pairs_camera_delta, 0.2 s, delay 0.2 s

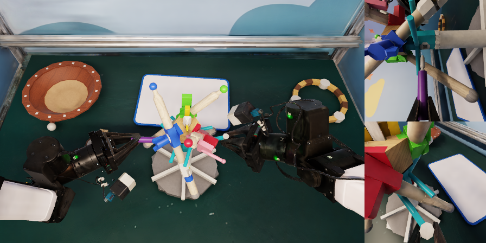R 107 44 624, -76 -9 64, 49 -72 49, 15. L -111 42 624, 89 -38 26, -1 54 84, 12. Camera 703, 1 -54 -84

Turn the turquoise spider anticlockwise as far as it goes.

R: position x=-1 y=-2 z=+1 rotation rx=+0.2 ry=+0.3 rz=+0.0 grip=-15 | L: position x=+11 y=+2 z=+5 rotation rx=-1.1 ry=-0.4 rz=-0.6 grip=-12
